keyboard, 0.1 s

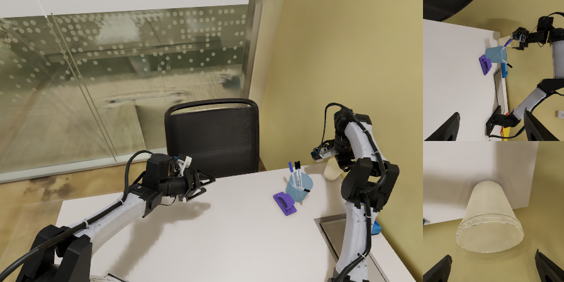R 545 711 587, 36 93 7, 0 -7 100, 90. L -14 627 411, 88 37 30, 41 -91 -6, 69. Camera 817, 0 71 70, 100 0 0

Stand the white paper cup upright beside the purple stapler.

R> f8 s1 k1
